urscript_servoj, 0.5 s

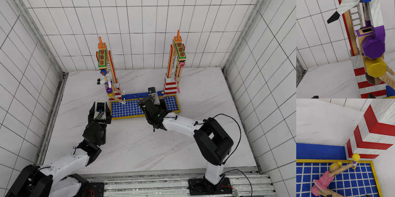R joints 44 107 69 -8 50 15, 419 -83 127, 85 -24 -47, -7 -93 35, 34. L joints -30 69 21 47 -35 14, 349 210 218, 100 7 -1, 7 -97 -24, 47. Camera -99 -2 933, 55 -2 -83, -4 -100 0
servoj([0.7612, 1.8640, 1.2029, -0.1408, 0.8644, 0.2627]) # right
rq_move(162) # right
servoj([-0.5265, 1.1964, 0.3715, 0.8216, -0.6088, 0.2382]) # left
rq_move(128) # left

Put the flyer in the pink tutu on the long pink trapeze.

servoj([0.7273, 1.9232, 1.2183, -0.0981, 0.8937, 0.2691]) # right
rq_move(163) # right
rq_move(125) # left
